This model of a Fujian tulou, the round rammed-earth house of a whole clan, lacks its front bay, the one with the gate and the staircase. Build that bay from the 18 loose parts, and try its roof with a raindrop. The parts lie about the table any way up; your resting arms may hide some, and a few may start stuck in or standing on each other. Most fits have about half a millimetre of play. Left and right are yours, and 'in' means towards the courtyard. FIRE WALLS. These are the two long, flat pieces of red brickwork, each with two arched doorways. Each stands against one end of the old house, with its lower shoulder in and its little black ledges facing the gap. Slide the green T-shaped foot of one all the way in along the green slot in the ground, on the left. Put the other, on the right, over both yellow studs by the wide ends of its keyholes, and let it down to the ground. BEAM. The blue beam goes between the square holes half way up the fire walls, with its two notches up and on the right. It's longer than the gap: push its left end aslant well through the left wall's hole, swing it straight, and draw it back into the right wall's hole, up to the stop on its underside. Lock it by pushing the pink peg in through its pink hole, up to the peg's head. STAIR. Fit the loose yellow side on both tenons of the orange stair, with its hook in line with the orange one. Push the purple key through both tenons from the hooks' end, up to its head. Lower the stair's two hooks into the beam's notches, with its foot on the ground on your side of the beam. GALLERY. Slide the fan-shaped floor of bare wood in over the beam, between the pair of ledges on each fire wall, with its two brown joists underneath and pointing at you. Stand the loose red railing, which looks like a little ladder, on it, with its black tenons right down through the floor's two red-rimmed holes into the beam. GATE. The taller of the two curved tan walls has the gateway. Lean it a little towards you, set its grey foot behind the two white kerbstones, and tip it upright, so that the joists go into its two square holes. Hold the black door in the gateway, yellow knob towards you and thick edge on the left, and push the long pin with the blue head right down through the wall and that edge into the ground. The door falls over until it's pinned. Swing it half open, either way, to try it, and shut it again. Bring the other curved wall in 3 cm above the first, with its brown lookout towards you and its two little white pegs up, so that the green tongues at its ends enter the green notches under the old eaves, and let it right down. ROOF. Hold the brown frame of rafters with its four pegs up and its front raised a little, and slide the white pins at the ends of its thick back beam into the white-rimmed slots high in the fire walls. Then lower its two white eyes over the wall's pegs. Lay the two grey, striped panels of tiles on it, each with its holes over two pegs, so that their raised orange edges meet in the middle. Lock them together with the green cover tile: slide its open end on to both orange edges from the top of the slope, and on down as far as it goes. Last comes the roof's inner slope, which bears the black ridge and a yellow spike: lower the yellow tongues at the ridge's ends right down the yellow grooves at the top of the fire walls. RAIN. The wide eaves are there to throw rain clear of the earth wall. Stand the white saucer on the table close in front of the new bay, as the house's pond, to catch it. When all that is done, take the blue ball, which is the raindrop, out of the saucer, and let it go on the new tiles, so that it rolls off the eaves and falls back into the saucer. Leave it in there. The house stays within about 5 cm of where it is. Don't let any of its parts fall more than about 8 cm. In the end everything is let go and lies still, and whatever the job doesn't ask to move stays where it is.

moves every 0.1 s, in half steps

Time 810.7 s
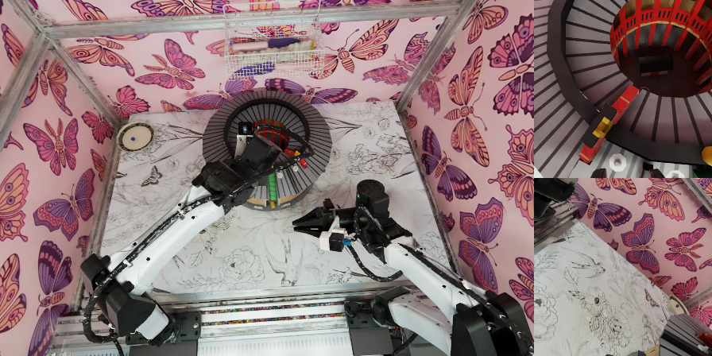C563 R514664299401511492487434574012 L482657342497573568600505500025

R529504496471526498500 L434486522501526503505
R532504495471526498500 L429486525501526503500
R532504495470526495500 L432486528504526501500
R532506495470526495500 L434486529504526500500
R533512491466526494500 L436498534506526500500
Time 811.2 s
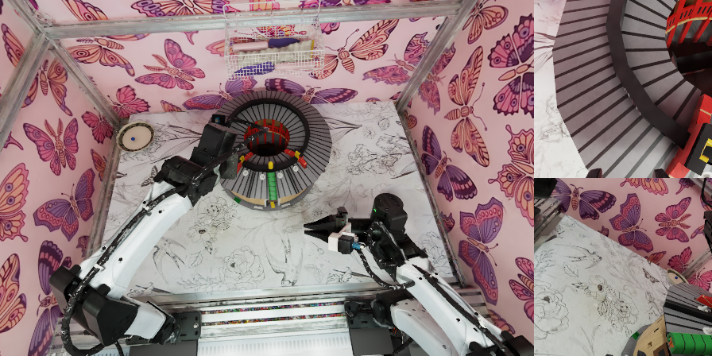C563 R521664297401512507499446584012 L465658347499575566599509491028

R534518489463526495500 L441506538506524500500
R534520489462526494500 L445514539508524501500
R532520489461526496500 L446516542508524501500
R532520489459526495500 L446520542508524501500
R533520487459526495500 L445520544509524499500
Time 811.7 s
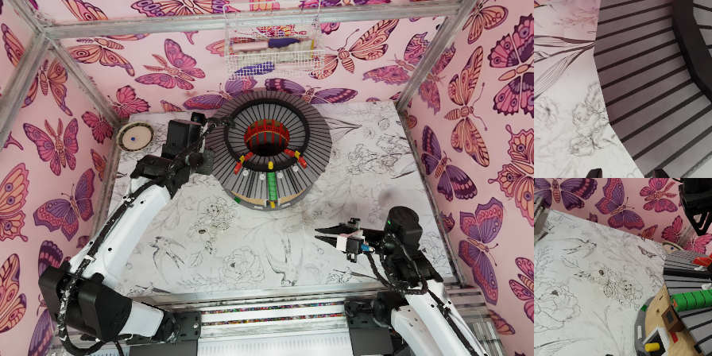C563 R527665295403516520513462591012 L449664354502576565598512484028

R522518491468518494500 L468512533509520499500
R521516489470518495500 L470520534506520500500
R523514489470520495500 L464528538504522501500
R530506488472524496500 L450544543502522501500
R522500491480516497500 L458538533502516501500
